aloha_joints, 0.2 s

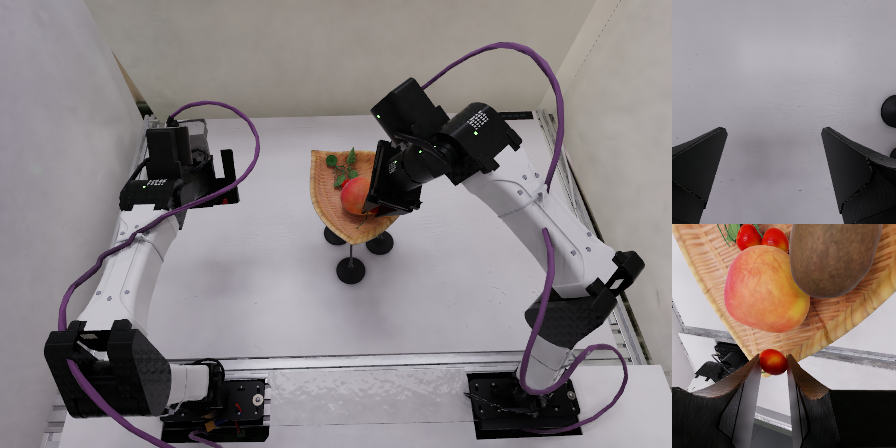R joints 42 106 127 -82 -1 54, 272 -11 305, 34 35 -87, -11 -91 -40, 23. L joints 0 80 71 -35 0 -4, 375 307 211, 71 1 -70, 5 -100 4, 87. Camera -97 42 888, 50 2 -87, -1 -100 -2
[0.002, 1.401, 1.233, -0.615, 0.006, -0.066, 0.99, 0.734, 1.845, 2.219, -1.431, -0.019, 0.936, 0.26]

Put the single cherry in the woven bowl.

[0.002, 1.401, 1.233, -0.615, 0.006, -0.066, 1.00, 0.745, 1.769, 2.047, -1.302, -0.014, 0.946, 0.00]
